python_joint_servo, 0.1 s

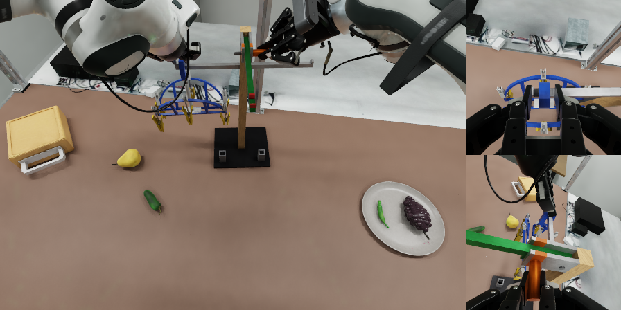R joints 22 39 10 -52 35 122 -93, 701 -8 482, 17 74 -65, 89 16 42, 17. L joints -21 18 -9 -88 37 133 -58, 724 217 424, 63 9 -77, 16 -99 1, 31. Camera 147 -15 839, 56 9 -82, 15 -99 0
right.servo_j([0.387, 0.677, 0.169, -0.903, 0.609, 2.127, -1.617])
right.gripper.move(0.017)
left.servo_j([-0.375, 0.321, -0.165, -1.528, 0.646, 2.330, -1.014])
left.gripper.move(0.031)

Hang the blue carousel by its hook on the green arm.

right.gripper.move(0.000)
left.servo_j([-0.383, 0.337, -0.160, -1.506, 0.664, 2.322, -1.023])
